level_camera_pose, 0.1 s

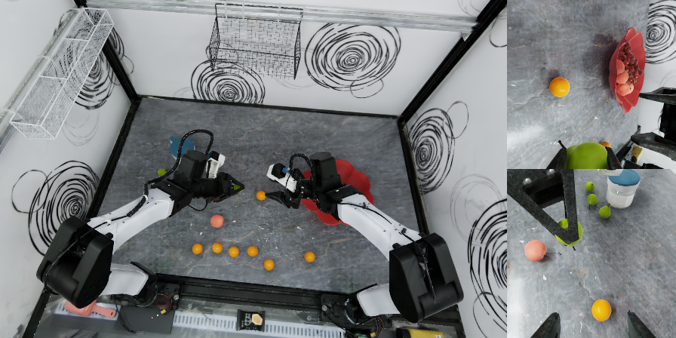R 71 747 342, -81 53 27, 30 -3 95, 49. L -35 759 344, 78 58 24, 60 -80 -2, 29. Camera 896, 2 88 48, 100 -2 0
R518687335419553527530497595049 L491690336578558524560420498029

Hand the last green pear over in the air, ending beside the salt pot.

R520700340432569525536502593049 L481695350542578547585448509013
